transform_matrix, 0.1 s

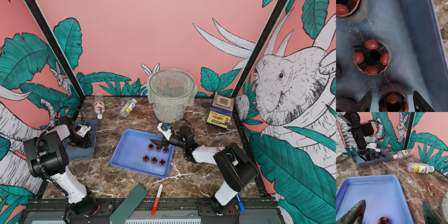R 321 10 169, 43 89 -17, 90 -42 5, 80. L 334 437 19, 24 -6 -97, -22 -98 1, 54. Camera -125 -23 900, 63 -4 -77, -1 -100 4
right matrix: 0.023 0.904 0.427 0.321 0.174 -0.425 0.889 0.010 0.985 0.054 -0.166 0.169; gripper: 0.080
left matrix: 0.947 -0.216 0.236 0.334 -0.208 -0.976 -0.059 0.437 0.243 0.006 -0.970 0.019; gripper: 0.054

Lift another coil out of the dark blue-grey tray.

right matrix: 0.022 0.904 0.427 0.321 0.174 -0.425 0.889 0.010 0.985 0.054 -0.167 0.169
left matrix: 0.951 -0.209 0.226 0.332 -0.200 -0.978 -0.059 0.436 0.234 0.011 -0.972 0.017
